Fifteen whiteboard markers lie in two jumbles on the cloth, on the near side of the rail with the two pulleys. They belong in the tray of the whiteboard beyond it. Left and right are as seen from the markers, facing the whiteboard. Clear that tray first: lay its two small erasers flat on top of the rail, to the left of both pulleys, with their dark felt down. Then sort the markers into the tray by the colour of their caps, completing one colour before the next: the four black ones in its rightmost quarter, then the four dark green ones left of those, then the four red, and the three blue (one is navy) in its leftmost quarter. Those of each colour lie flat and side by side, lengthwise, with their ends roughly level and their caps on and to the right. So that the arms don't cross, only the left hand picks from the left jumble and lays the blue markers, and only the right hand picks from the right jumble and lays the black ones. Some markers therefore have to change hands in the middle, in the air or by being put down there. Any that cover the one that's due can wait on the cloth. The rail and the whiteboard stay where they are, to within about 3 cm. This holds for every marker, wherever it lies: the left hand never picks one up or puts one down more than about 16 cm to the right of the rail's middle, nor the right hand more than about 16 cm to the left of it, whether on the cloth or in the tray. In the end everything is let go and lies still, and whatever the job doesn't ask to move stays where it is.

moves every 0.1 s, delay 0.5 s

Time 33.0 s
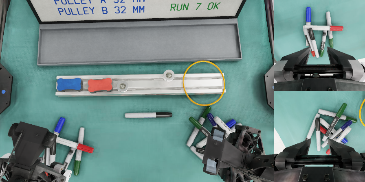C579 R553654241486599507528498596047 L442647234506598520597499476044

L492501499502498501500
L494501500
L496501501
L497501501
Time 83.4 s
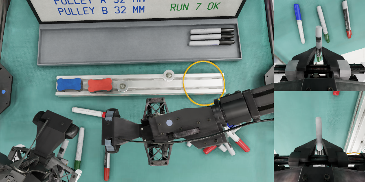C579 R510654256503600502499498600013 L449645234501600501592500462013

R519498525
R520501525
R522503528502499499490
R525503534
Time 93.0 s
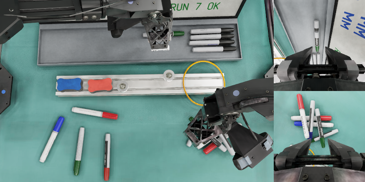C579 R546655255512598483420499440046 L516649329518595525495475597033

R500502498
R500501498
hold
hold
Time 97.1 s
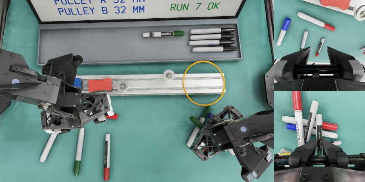C579 R549667252502600500430501428012 L466644256511598484597493522045

R497485500 L492522491501507505500
R497484500 L492524492501506505500
R497486500 L492523493501505505500
R497488500 L493521494501504504500
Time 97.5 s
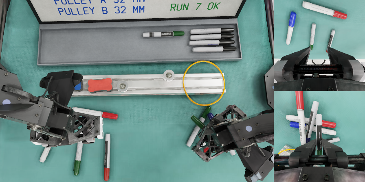C579 R548661252502600500431501428012 L461645248506598481600495506045

R497489500 L493520495501504504500
R497489500 L493520495501504504500
R497489500 L493520495501504505500
R497490500 L494519495501503505500
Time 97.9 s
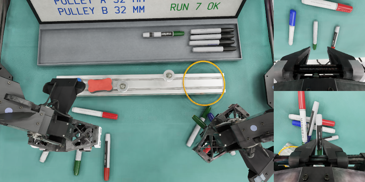C579 R548658252502600500431501428012 L459648245504598481600496498045

R497492500 L494516497501502504500
R497494500 L495514498501501504500
R497495500 L496513499501500504500
R497495500 L496513500501500504500
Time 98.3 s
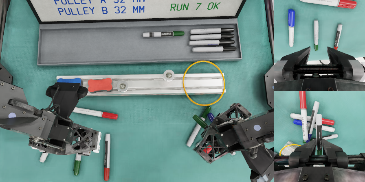C579 R548656252502600500431501428012 L458651244502598481600496493045

R498496500 L496512500501500504500
R498497500 L496512500501500504500
R498498500 L497509500501500503500
R498499500 L498505500
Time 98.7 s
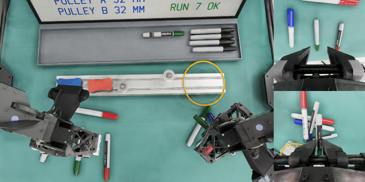C579 R548655252502600500431501428012 L458652243502598481600497492045

L499503499
hold
hold
hold
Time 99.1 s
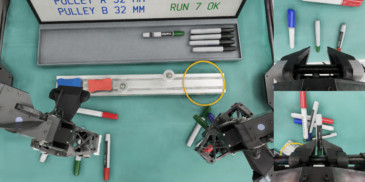C579 R548654252501600500430500428012 L457654243499598482600499492045

hold
R500500500499523500490 L499514499501500501483
R500500500499547500490 L498528497503501501483
R500500500500560500490 L498530496502501501490
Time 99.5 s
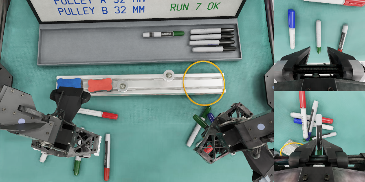C579 R548654252500600500430500428012 L457655243498598482600500491045

R501501500500562500490 L497526496
R500500499500562500490 L499518498
R500500499500561500490 L499514498
R495492511500544501490 L499510499
R491485524500527502490 L499507499
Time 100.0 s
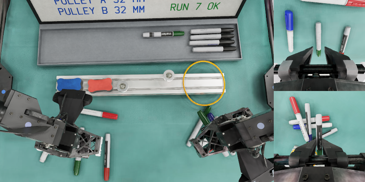C579 R547654253500600500405500469012 L457662242497599484600501490029

R489484526500516503490 L499505499
R487487530501514503490 L498503500
R487490532501513503490 L498504500
R486491534501513503490 L498504500
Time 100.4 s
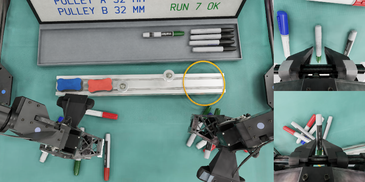C579 R546653255500600501410500544012 L457667241497599484600502491029

R485494536501514504490 L498503499
R484496537502515504490 L498503500500500499500
R484498535501514503490 L498502499
R484499537501514503490 L499501500500500499471
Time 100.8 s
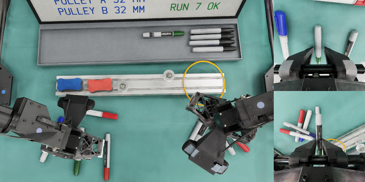C579 R541649266498600503420497560012 L457668241497599484600501491028

R484501538502514502490 L498500500500501500471
R484502537502514502490 L498499500500500500484
R484503536502514502490 L498499500500500500488
R484503537502515502490 L498499500500501500488
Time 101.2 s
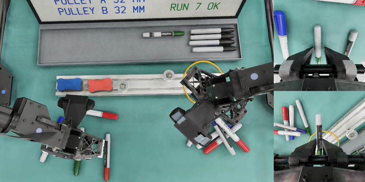C579 R536647279494600505432493573012 L457668241499599483600500491022

R484502537502514502490 L498499500500501500488
R484502537502514502490 L498496501
R483502538503514502490 L498494501
R484503537503513502490 L499492502
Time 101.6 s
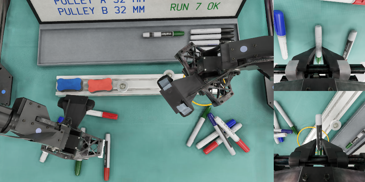C579 R532646291493599507445490583012 L457668241499599483600500491013

R485506537503514502490 L500480503503500499490
R484510538503514502490 L501468503506500498490
R485511536503513501490 L503463502507500497490
R488519530503514501490 L506458502509501496490
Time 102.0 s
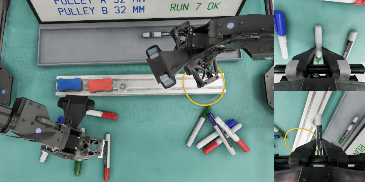C579 R526647305492599512463486592012 L457668241498599484600501491013

R491527524503515501490 L507454503510501496490
R492530519502513500490 L507454503510501496490
R495532514502509500490 L506468501506500497490
R498534510502506499490 L506482500502500497490
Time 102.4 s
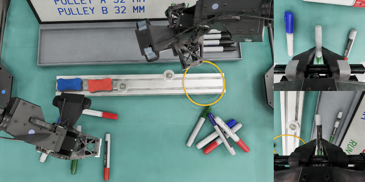C579 R522650318493598517481482596012 L455660243497600492600502491013

R499530506501503499490 L506490500
R502525504 L506492499
R503519503 L506492499
R503515502 L506492499
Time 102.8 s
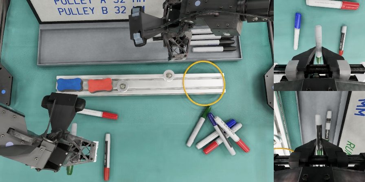C579 R520658324496598520495480598012 L456649243498600502600503491013

R503511501 L505493499
R503510500 L503496500
R502509500 L501498499
R503509500
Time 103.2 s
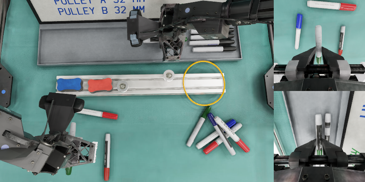C579 R519666326496598521498479598012 L456648243499600502600501490013

R501506500500500499490
R499503501500500500490
R498501501500499501514
R498500501500499501512
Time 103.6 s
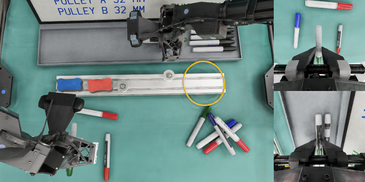C579 R519667326496598521498479598012 L457647243500600502600500491013

R499497501501500501509
R499495497
R500485494
R500478493
R498478493
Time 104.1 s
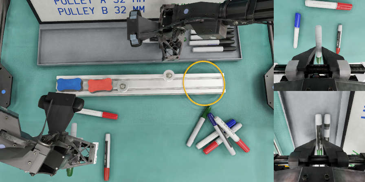C579 R519666328495598522499478598021 L457647243500600502600500491013

R497480494500498501512
R497481495500498502512
R497480495501498502508
R497482495
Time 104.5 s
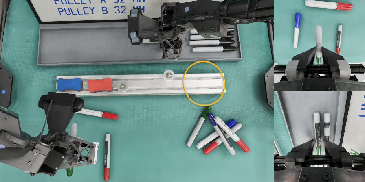C579 R520663327497598522500478598022 L457647243500600502600500491013

R496484495
R496486495
R496486496
R496485496
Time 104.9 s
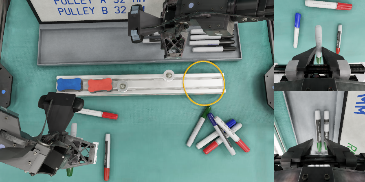C579 R520659326497598521500479598034 L457647243500600502600500491013

R496487496
R496490496
R495493497
R495494498
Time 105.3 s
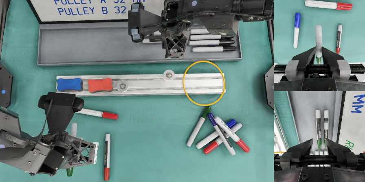C579 R520656325497598522500478598034 L457647243500600502600500491013

R496494497
R497495498
R498497499
hold
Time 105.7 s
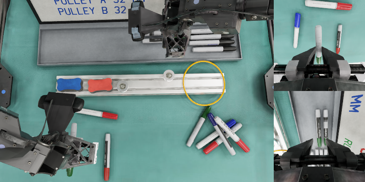C579 R520654325497598522500478598034 L457647243500600502600500491013

hold
hold
R504496487498493499512 L500500501500478500490
R509491473497487499512 L501500501500457500490
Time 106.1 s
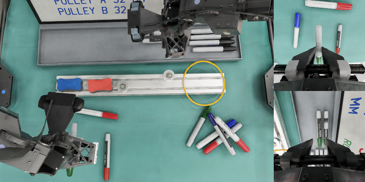C579 R519653324495597522498478598034 L457647243500600502600500491013

R510492474497489499507 L500500500500464501490
R512497471497489498500 L509497511500478499490
R516500469497488496500 L518494522500484498490
R516501468497488496500 L522492529499485498490
R515502466497488496500 L525493533499485498490
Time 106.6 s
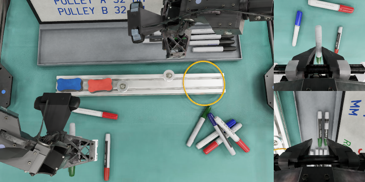C579 R520650319492598520489479597045 L457647243500600502598499521013

R516503467497488496500 L526495533499485498490
R517504466497488496500 L527497534500484498490
R513505477498492497500 L518501524500489499490
R513505477498491497500 L517503524500489499490
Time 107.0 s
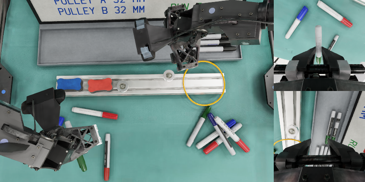C579 R522648310491598516476482596046 L462645248502600502592498539013

R515506474498490496500 L521505527500488499490
R516506468498488496500 L526505534500485499490
R513506476498492496500 L518505526500489500490
R513506479498492496500 L518505526501489500490
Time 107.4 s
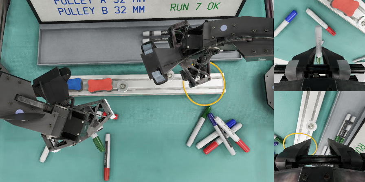C579 R526647299491599512463485592046 L470642259505600502584495553013

R514506479498492496500 L522505527501488499490
R515506474499490496500 L526505533500486499490
R512506480499493496500 L518505526500489499490
R512507483499494496500 L518505526500489499490
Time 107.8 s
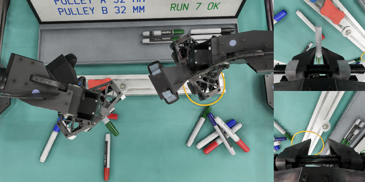C579 R529647290491599509451488586046 L478642269508600502575493566013

R512507484499494495500 L522505528500488499490
R513507481499492495500 L526505534501485499490
R511507485499494496500 L518504527501489499490
R511507487500495496500 L517504527501489499490
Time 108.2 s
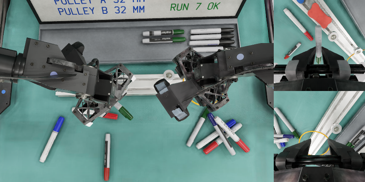C579 R532647282491599507442490581046 L485643277510599504565491575013

R511506487500495496500 L521504527501488499490
R511506484500494496500 L525504534501486499490
R510507488500495496500 L517504526500490500490
R510508491500496496500 L517503527500489499490
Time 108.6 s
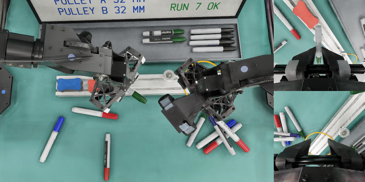C579 R534647276493600505436492576046 L492643286512599506554488583013

R510508491500496496500 L521504529501487499490
R511509489499495496500 L525504534501485499490
R510509491500497496500 L517504526501490500490
R509508493500497497500 L517505526501490499490
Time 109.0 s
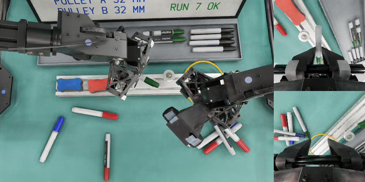C579 R535647272494600504431493572046 L500643295513599509542487590013

R508508492500497497500 L520508529501488499490
R509509491500496497500 L524509534502485498490
R508508493500497497500 L516507527501489499490
R508508494500497496500 L513516523501489500490
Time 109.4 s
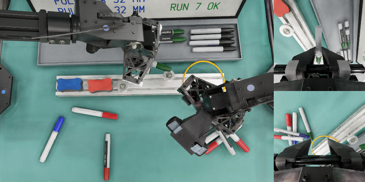C579 R537648268495600503427494568046 L507643304513598512529485595013

R507508494500498496500 L513525521501487500490
R509509493500497496500 L513532522502486500490
R508512493500496496500 L508536519502489500490
R508515494501496496500 L505539515501491501490
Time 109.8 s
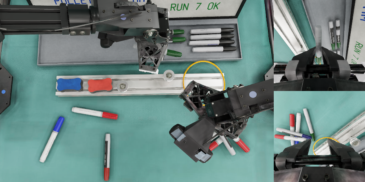C579 R538648265495600502425495565046 L514646313513598515514483597013

R508516496501497496500 L502534510500495501490
R508517496501497495500 L501525507
R508517497501496495500 L500516506
R508517497501497495500 L499512506
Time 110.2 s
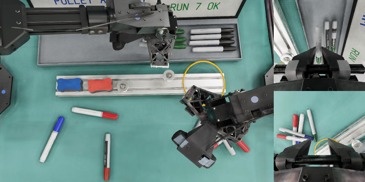C579 R538648263495600502422495563046 L517655318510598519502481598012

R508517497500497496500 L497513505
R509517497501497495500 L496513505
R509516498501497495500 L496512505
R509516498501497495500 L496511505
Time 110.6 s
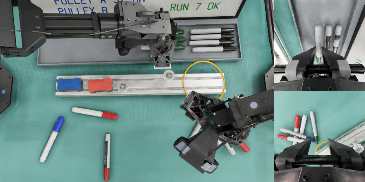C579 R539651261496600501420496559046 L518664320510598520498481598013

R509516498501497496500 L498506506500499501490
R509516498501498496500 L500501506500499500490
R508515499501498496500 L499500505500499500514
R508514499501498495500 L499498505500499500510
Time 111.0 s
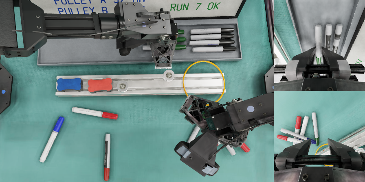C579 R540653259497600501417497556046 L519664320511597520498480598012

R508512500501499495500 L499495504500499499507
R507511501501500496500 L499492501
R507510502501500496500 L498483499
R507510502501500496500 L496473497
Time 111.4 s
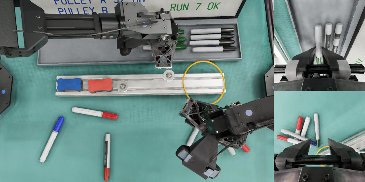C579 R540655258497600501416497554046 L519664320511597520498480598014

R507510502501500496500 L495461492499503499512
R506508502501500497500 L495453487499508499512
R504504501 L496461489499508499507
R502503501 L491471479499512500513
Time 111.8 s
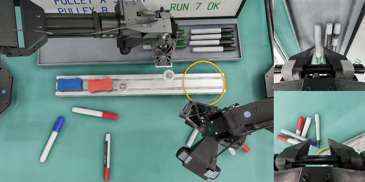C579 R540655258497600501415497553046 L519664321510597520498480598022

L486477469498516500513
L487482471499515500508
L486487467498515500500
L483492464498517501500
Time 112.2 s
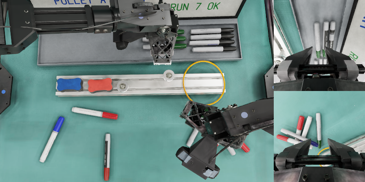C579 R542657258500600501415499553046 L517653319511598519502481598033

L485492470499515501500
L484493468499515501500
L482495465499517501500
L485495470499515501500
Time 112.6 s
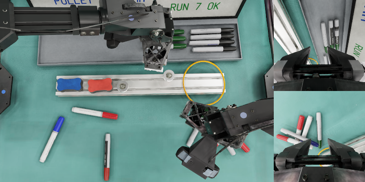C579 R542658258501600502415500553046 L512648309512598514522484596045

L484496467499515501500
L481496465498517502500
L484496470499515501500
L483496468499515502500
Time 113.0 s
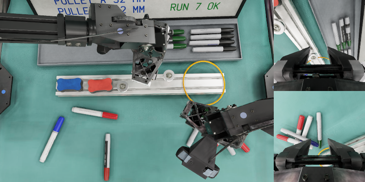C579 R542658258501600502415500553046 L508647299512599511538485591045

L481498465499517502500
L484498470499515502500
L483498468499515502500
L480498466499517502500
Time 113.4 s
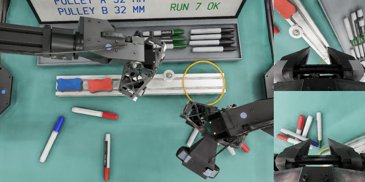C579 R542658258501600502415500553046 L503647288512599507556488582045

L482498471500514502500
L482498468500515502500
L480499466500517503500
L482499471500515502500
